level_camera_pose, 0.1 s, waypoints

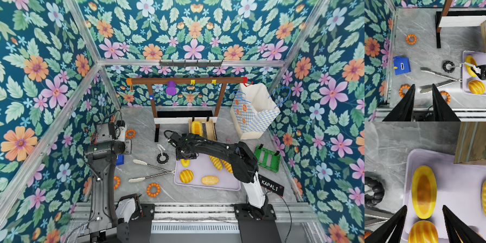R 28 835 406, -2 97 24, 100 -1 9, 70. L -266 644 367, 0 83 56, 100 0 0, 31. Camera 901, 1 78 63, 100 -1 0
R507709352498597524600499509070 L433661342500583556600500500031

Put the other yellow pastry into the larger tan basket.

R506713354498597526600500508069 L433661342499582557600500501031
